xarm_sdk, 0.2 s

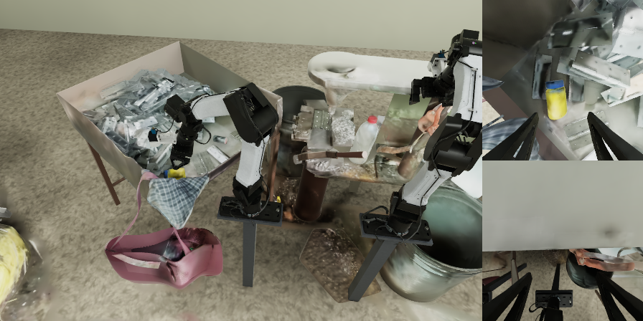R 269 -276 303, 44 -1 -90, 1 -100 1, 95. L 123 506 83, -8 39 -92, 98 17 -1, 73. Camera -635 168 909, 68 10 -72, 15 -99 0
right.set_servo_cartesian([269.3, -275.6, 303.0, 179.4, -25.8, 0.6])
right.set_gripper_position(850)
left.set_servo_cartesian([123.0, 506.0, 82.7, -179.3, -23.2, 99.7])
left.set_gripper_position(654)

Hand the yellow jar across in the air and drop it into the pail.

left.set_servo_cartesian([112.7, 509.3, 73.7, -178.2, -23.8, 101.6])
left.set_gripper_position(648)
